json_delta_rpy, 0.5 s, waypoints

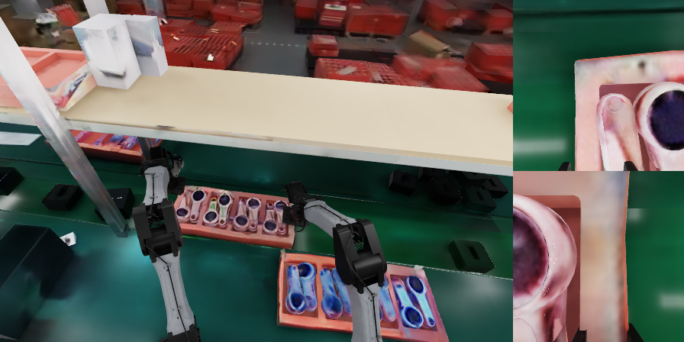R 479 -54 22, 41 3 -91, -2 -100 -4, 24. L 522 421 91, 43 -2 -90, -5 -100 0, 34. Camera -96 68 871, 70 4 -71, 9 -99 3

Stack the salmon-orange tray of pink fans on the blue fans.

{"right": {"position": {"x": 0.1, "y": -5.9, "z": 1.0}, "rotation": {"roll": -2.8, "pitch": -0.5, "yaw": -0.3}, "grip": 0.00}, "left": {"position": {"x": -13.1, "y": 15.6, "z": -31.8}, "rotation": {"roll": 0.1, "pitch": 4.2, "yaw": 1.2}, "grip": 0.35}}
